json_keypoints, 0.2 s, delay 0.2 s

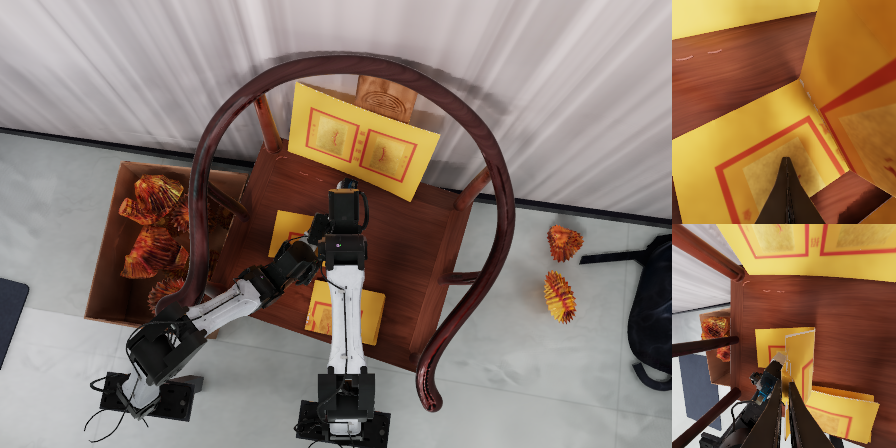R 423 -135 176, 33 24 -91, -8 -95 -29, 9. L 395 -98 17, 55 -33 -77, -50 -87 1, 0. Camera 175 -186 1374, 21 3 -98, 14 -99 0
{"right": {"points": [383.0, -163.8, 285.4, 424.2, -120.9, 180.2, 421.8, -148.2, 172.0]}, "left": {"points": [328.8, -59.1, 108.9, 390.0, -106.8, 16.8, 400.1, -89.5, 16.7]}}

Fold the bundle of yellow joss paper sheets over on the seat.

{"right": {"points": [377.4, -162.0, 307.1, 420.6, -113.3, 205.9, 419.0, -131.7, 198.3]}, "left": {"points": [322.4, -49.6, 129.7, 380.9, -94.9, 34.8, 390.9, -77.5, 34.7]}}
